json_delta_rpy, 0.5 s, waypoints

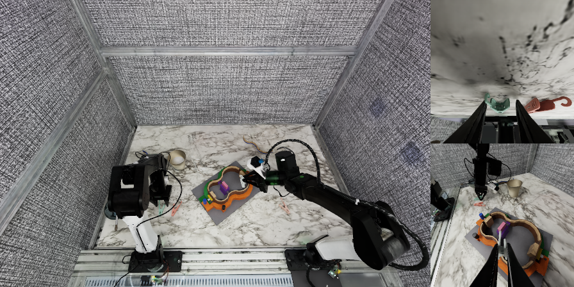R 277 -59 158, 23 86 -45, 95 -30 -8, 12. L 229 318 19, -35 1 -94, -1 -100 -1, 45. Camera -127 75 880, 64 -1 -77, -1 -100 0

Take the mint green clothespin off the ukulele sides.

{"right": {"position": {"x": 0.3, "y": -52.7, "z": -24.9}, "rotation": {"roll": -15.3, "pitch": 14.0, "yaw": -16.1}, "grip": 0.00}, "left": {"position": {"x": 13.2, "y": 0.6, "z": 31.4}, "grip": 0.50}}
